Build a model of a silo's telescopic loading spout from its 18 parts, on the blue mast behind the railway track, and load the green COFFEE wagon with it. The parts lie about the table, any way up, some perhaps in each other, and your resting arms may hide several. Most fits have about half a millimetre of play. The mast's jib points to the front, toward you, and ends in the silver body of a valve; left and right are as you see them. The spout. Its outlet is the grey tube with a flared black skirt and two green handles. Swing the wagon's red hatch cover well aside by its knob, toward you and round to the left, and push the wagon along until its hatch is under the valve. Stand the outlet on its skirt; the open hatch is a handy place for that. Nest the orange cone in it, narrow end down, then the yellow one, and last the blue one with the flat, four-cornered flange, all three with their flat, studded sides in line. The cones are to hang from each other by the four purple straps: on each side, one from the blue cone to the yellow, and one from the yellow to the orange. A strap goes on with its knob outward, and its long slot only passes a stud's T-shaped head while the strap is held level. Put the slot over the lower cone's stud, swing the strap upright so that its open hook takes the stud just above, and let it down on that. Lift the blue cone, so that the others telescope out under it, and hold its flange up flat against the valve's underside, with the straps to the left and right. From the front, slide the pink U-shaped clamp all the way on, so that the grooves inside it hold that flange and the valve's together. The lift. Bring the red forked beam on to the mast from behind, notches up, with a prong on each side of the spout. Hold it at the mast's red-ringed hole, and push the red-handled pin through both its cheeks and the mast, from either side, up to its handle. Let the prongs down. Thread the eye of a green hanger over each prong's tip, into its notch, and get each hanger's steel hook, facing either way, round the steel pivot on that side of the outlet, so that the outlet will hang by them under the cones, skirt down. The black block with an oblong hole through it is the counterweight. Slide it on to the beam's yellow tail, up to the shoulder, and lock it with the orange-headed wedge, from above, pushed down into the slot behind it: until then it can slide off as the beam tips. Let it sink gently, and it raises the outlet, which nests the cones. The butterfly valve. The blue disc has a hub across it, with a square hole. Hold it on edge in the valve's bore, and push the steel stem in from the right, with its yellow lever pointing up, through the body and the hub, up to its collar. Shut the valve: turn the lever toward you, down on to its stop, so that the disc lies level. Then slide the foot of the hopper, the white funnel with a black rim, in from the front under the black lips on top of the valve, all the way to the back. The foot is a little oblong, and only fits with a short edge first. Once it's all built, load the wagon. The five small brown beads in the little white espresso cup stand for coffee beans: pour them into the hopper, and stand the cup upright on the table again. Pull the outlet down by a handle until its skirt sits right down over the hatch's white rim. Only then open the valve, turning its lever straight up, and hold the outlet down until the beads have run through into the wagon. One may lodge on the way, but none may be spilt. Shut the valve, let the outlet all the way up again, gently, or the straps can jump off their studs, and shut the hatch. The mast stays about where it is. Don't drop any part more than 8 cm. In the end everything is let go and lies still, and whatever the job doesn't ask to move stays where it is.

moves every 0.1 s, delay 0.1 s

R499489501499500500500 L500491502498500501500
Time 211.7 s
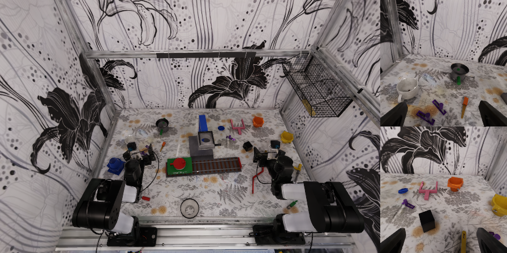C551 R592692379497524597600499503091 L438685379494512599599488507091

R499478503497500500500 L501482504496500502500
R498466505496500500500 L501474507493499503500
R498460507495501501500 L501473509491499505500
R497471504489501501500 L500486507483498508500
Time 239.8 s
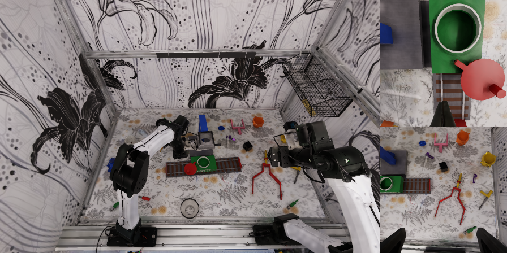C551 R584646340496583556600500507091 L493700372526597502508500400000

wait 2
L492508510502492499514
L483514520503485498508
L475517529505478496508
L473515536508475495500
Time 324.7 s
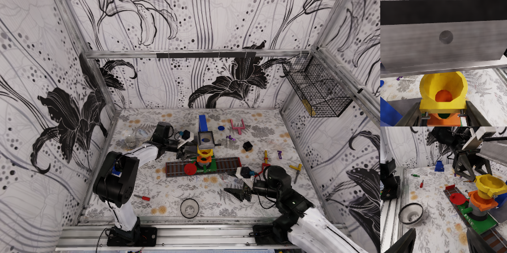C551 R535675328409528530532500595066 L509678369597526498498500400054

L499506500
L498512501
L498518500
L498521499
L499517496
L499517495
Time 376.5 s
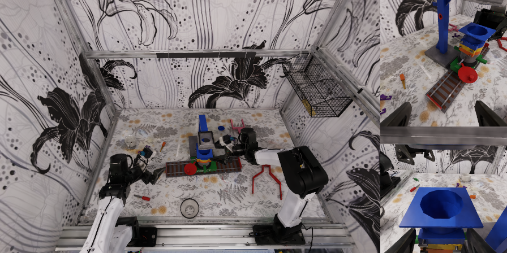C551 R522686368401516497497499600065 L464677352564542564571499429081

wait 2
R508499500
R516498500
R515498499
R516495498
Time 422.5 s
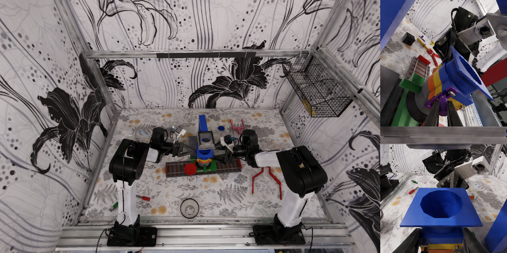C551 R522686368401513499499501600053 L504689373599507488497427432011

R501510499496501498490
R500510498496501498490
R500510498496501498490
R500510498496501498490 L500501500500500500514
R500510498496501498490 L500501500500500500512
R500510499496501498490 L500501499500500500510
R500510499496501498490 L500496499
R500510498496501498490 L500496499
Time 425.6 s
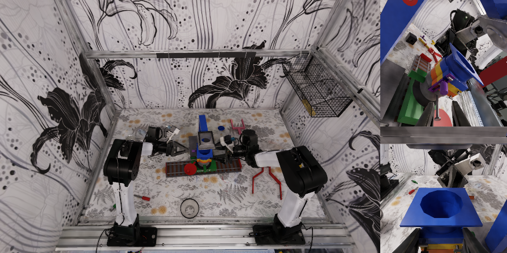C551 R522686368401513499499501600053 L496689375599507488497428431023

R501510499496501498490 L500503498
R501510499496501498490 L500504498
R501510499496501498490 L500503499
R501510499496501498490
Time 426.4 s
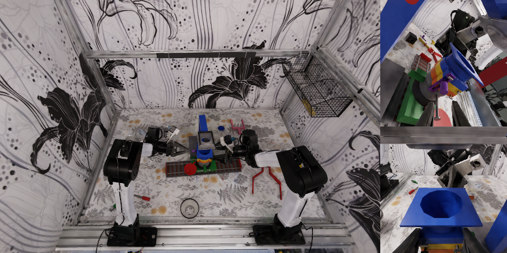C551 R522686368401513499499501600053 L496689374599507488497427432023

R501510499496501498490 L490518515509495520500
R501510498496501498490 L486528511508495525500
R501510498496501498490 L482536506506497527500
R501510499496501498490 L480536506506499529500
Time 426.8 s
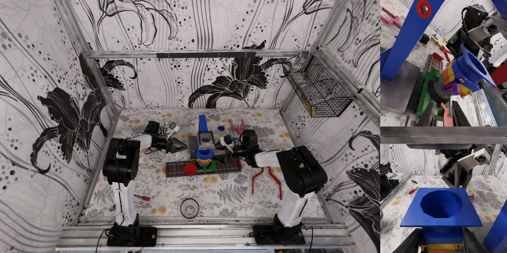C551 R522686368401513499499501600053 L494690380597523495511436424023

R501510498496501498490 L476533508508502529500
R501510498496501498490 L473534508507503529500
R501510499496501498490 L471534507506504529500
R501510499496501498490 L469533506505505529500
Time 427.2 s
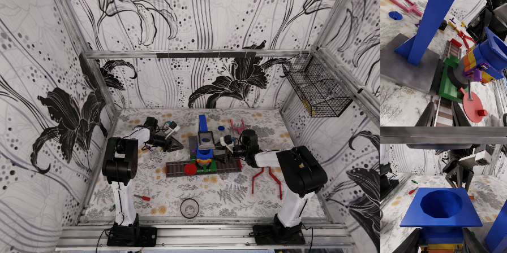C551 R522686368401513499499501600053 L488695384589546500526450417023

R501510498496501498490 L468530506505507528504
R501510498496501498490 L466528506505508528500
R501510499496501498490 L464527506504509528500
R501510498496501498490 L463526505503510529500
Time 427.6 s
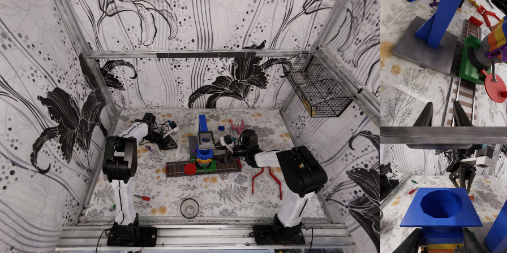C551 R522686368401513499499501600053 L480699388575566503533466412026

R501510498496501498490 L462524504502510529500
R501510499496501498490 L461522503501511529500
R501510499496501498490 L459520502501511529500
R501510499496501498490 L458519502500512529500
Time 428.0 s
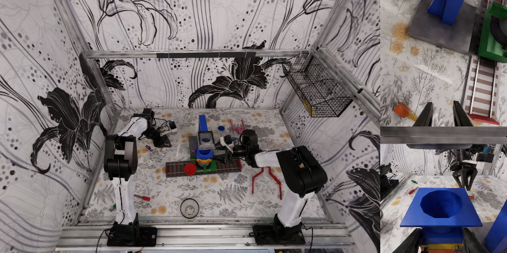C551 R522686368401513499499501600053 L470702393556583504533482407026

R501510498496501498490 L458517501499512529500
R501510499496501498490 L458516501498512529500
R501510498496501498490 L457514500497512528500
R501510498496501498490 L457513500497513529500
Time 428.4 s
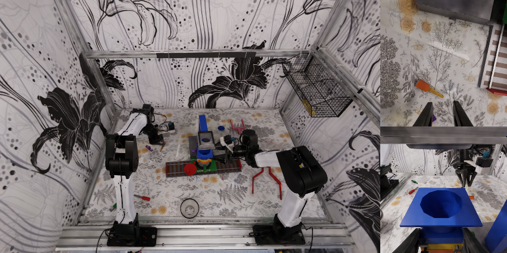C551 R522686368401513499499501600053 L460703396534594505527496404026

R501510499496501498490 L458512499496512528500
R501510499496501498490 L462511498495511526500
R501510498496501498490 L467511496494510522500
R501510499496501498490 L472512495494509519500
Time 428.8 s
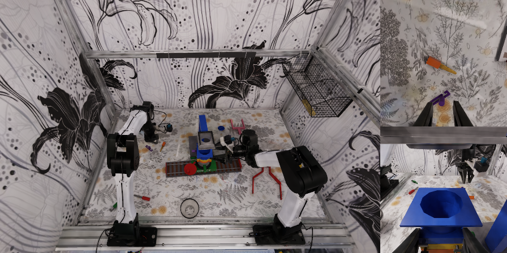C551 R522686368401513499499501600053 L451703399513599506518504402026

R501510499496501498490 L476513494494508516500
R501510498496501498490 L480513494494507513500
R501510498496501498490 L482513495494506512500
R501510499496501498490 L484514495493505511500
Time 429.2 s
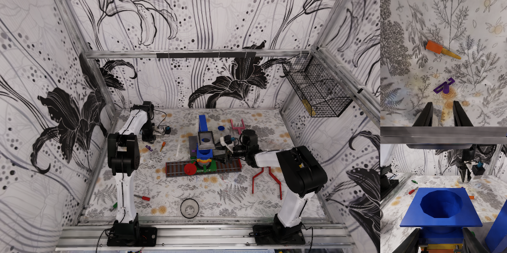C551 R522686368401513499499501600053 L445704399501600506511505401026

R501510499496501498490 L484514496494505511500
R501510499496501498490 L485513496494504510500
R501510498496501498490 L488510495494504508500
R501510498496501498490 L491510495494503506500
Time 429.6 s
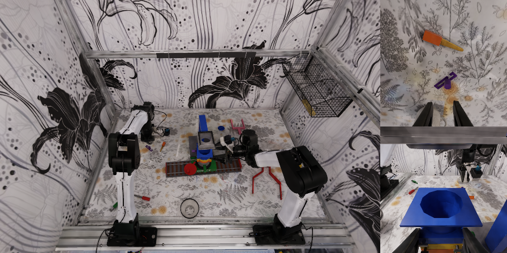C551 R522686368401513499499501600053 L443706399494600505508505400026

R501510499496501498490 L493510495494502505500
R501510499496501498490 L494509495495502504500
R501510499496501498490 L494508495495502504500
R501510499496501498490 L495508495495502504500
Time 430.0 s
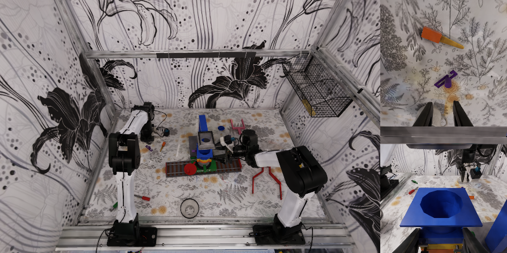C551 R522686368401513499499501600053 L442706400493600504507505400026

R501510498496501498490 L495507495495501503500
R501510498496501498490 L497505495496500502500
R501510499496501498490 L498502496
R501510499496501498490 L499499498
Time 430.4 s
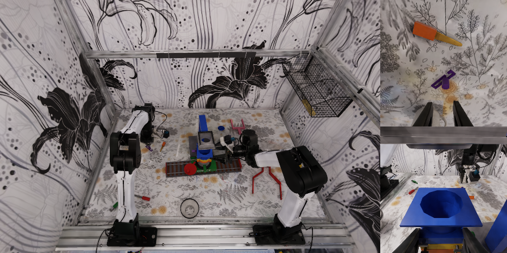C551 R522686368401513499499501600053 L441708399490599500506501400026

R501510499496501498490
R501510498496501498490
R501510499496501498490
R501510499496501498490
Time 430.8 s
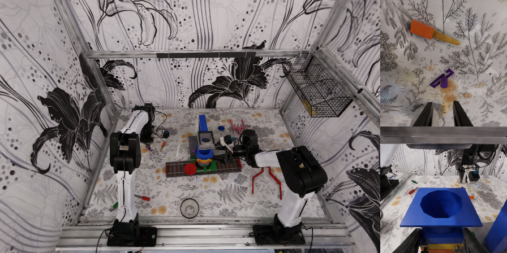C551 R522686368401513499499501600053 L440708398489599500506500400026

R501510498496501498490 L500508500
R501510498496501498490 L499515500
R501510499496501498490 L498521500
R501510499496501498490 L498523499
R501510499496501498490 L498518500
R501510498496501498490 L498516500
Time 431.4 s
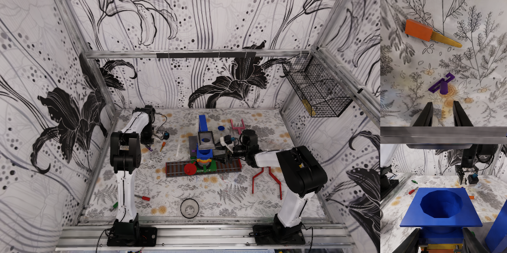C551 R522686368401513499499501600053 L440712398489599500506500400026

R501510499496501498490 L498515500
R501510499496501498490 L498516499
R501510499496501498490 L498517499
R501510498496501498490 L499517498
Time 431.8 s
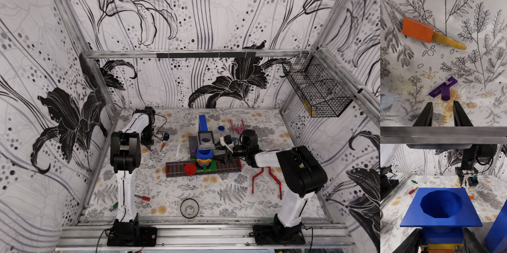C551 R522686368401513499499501600053 L440714399489599501506501400026

R501510499496501498490 L499516498
R501510498496501498490 L499513498
R501510499496501498490 L499510498
R501510498496501498490 L499509498
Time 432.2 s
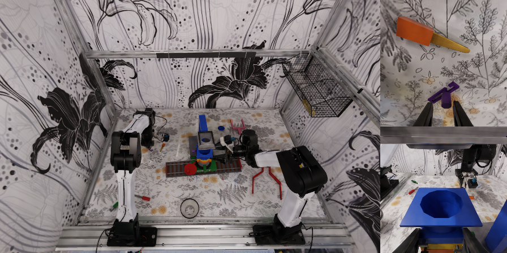C551 R522686368401513499499501600053 L440717399489599501506501400026

R501510499496501498490 L499508497
R501510499496501498490 L499508497
R501510499496501498490 L499508496
R501510498496501498490 L499507497
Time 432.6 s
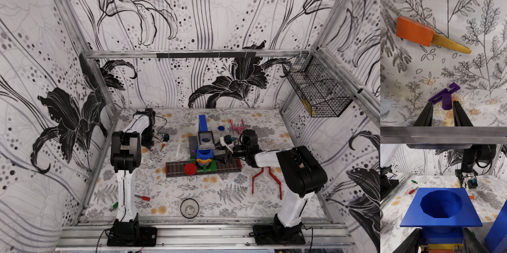C551 R522686368401513499499501600053 L440717399489599501506501400026

R501510499496501498490 L499504498
R501510499496501498490
R501510499496501498490
R501510498496501498490
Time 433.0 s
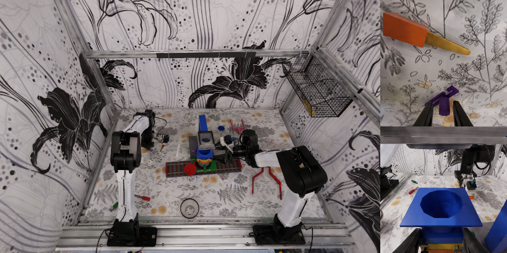C551 R522686368401513499499501600053 L439719398489599500506501400026

R501510499496501498490
R501510498496501498490
R501510499496501498490 L501499500499500500473
R501510499496501498490 L501499500499500500473
R501510498496501498490 L501499500500500500489
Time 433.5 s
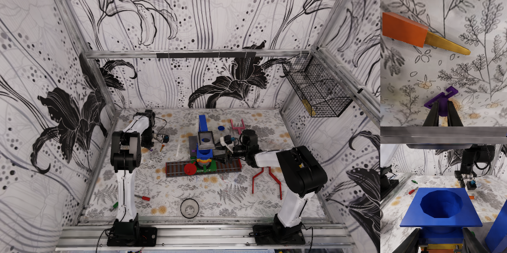C551 R522686368401513499499501600053 L439719398489599500506501400011

R501510499496501498490 L501499500500500500489
R501510499496501498490 L501499500500500500489
R501510498496501498490 L501491500
R501510498496501498490 L501483500
R501510499496501498490 L500469500
R501510499496501498490 L500458501
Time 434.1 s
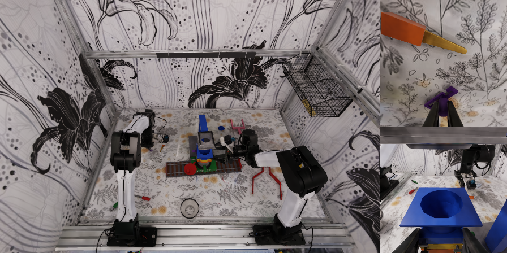C551 R522686368401513499499501600053 L439717398489599499506499400011

R501510499496501498490 L500464500
R501510499496501498490 L500474498
R501510498496501498490 L500483497
R501510499496501498490 L500485499
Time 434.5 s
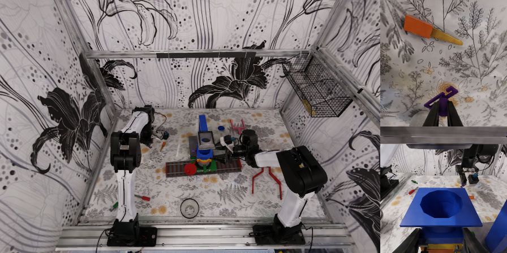C551 R522686368401513499499501600053 L439712398489599498506498400011

R501510499496501498490 L500485502
R501510499496501498490 L500485504503500500490
R501510499496501498490 L500486504504500500490
R501510499496501498490 L500489504503500500490
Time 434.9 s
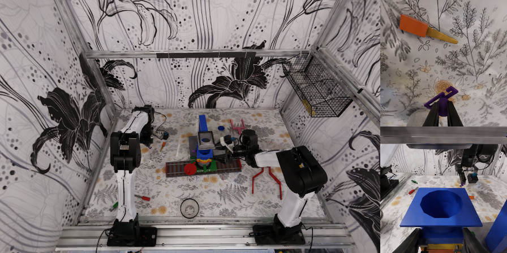C551 R522686368401513499499501600053 L439710397489599497506498400011

R501510498496501498490 L500495501
R501510499496501498490
R501510499496501498490 L500504500
R501510499496501498490 L500504499
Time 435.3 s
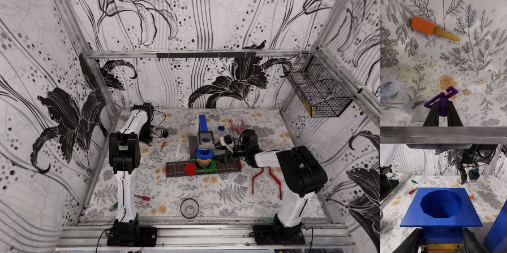C551 R522686368401513499499501600053 L439707398489599500506501400011

R501510499496501498490 L500504499
R501510498496501498490 L500504500
R501510498496501498490 L500504500
R501510499496501498490 L500503500
R501510499496501498490 L500503500
R501510498496501498490 L500503499
R501510499496501498490 L500503500
R501510499496501498490 L515489497504501495490
R501510499496501498490 L530475495509503490490
R501510498496501498490 L543472492514505485490
R501510499496501498490 L552467493519506481490
R501510499496501498490 L543474500517504484490
R501510499496501498490 L541482504517504482490
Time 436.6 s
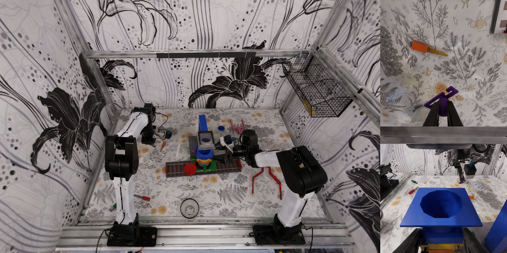C551 R522686368401513499499501600053 L448701393500600508502508400011

R501510498496501498490 L541488506517504480490
R501510498496501498490 L543490502518504477490
R501510499496501498490 L546483505520505476490
R501510499496501498490 L548477510522506474490
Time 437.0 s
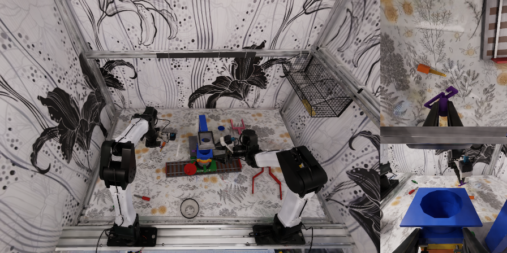C551 R522686368401513499499501600053 L457700391515597519500519402011

R501510499496501498490 L548475511523507473490
R501510499496501498490 L545476510522508472490
R501510499496501498490 L543476508521509472490
R501510498496501498490 L542473507521510472490
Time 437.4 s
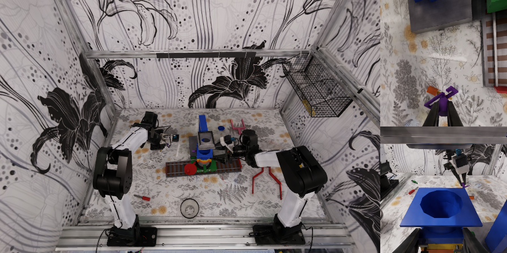C551 R522686368401513499499501600053 L468698390537587532501534406011

R501510499496501498490 L541471505521510472490
R501510499496501498490 L539469503520511472490
R501510499496501498490 L537468501520512472490
R501510498496501498490 L534468497520514472490
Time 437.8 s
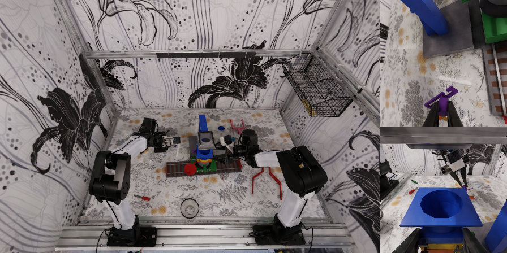C551 R522686368401513499499501600053 L476696390557572540503546411011

R501510499496501498490 L530469493520515472490
R501510499496501498490 L528469488519516472490
R501510499496501498490 L524469485519517473490
R501510498496501498490 L520471480519518474490
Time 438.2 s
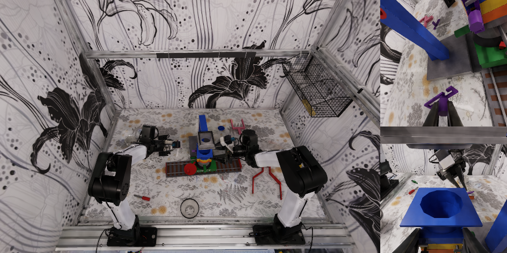C551 R522686368401513499499501600053 L484694386576552539505555417011

R501510498496501498490 L517476475518519474490
R501510499496501498490 L516484468516520476490
R501510499496501498490 L514491462514522477490
R501510498496501498490 L516495458512521480490
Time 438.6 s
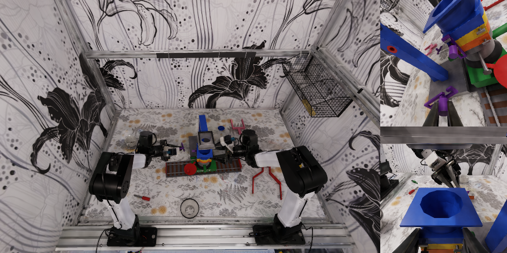C551 R522686368401513499499501600053 L488693379590530532506563423011

R501510499496501498490 L516494459511520483490
R501510499496501498490 L514491465511517487490
R501510499496501498490 L516488472510514490490
R501510499496501498490 L519489475508511493490
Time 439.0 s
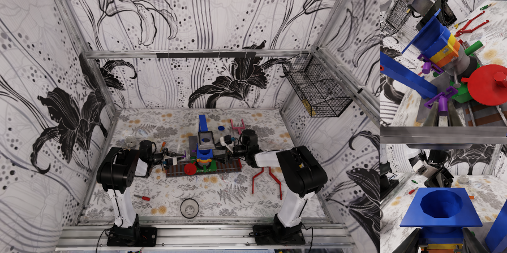C551 R522686368401513499499501600053 L491695370597515519505566425011

R501510499496501498490 L519492478506509495490
R501510498496501498490 L515496480504507496490
R501510498496501498490 L511498484503505497490
R501510499496501498490 L509500485501504498490
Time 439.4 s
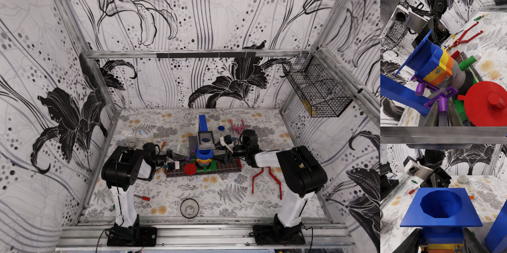C551 R522686368401513499499501600053 L496693365599510513502570429011

R501510499496501498490 L509500486501504498490
R501510498496501498490 L509500487501504498490
R501510499496501498490 L509501488501503498490
R501510499496501498490 L507501489500503498490
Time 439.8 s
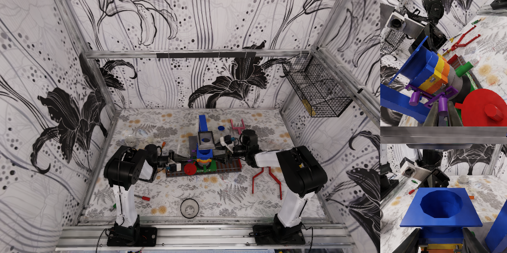C551 R522686368401513499499501600053 L499693363599509509501571430011

R501510498496501498490 L504500490
R501510499496501498490 L502500493
R501510498496501498490 L501500493
R501510499496501498490 L501501493
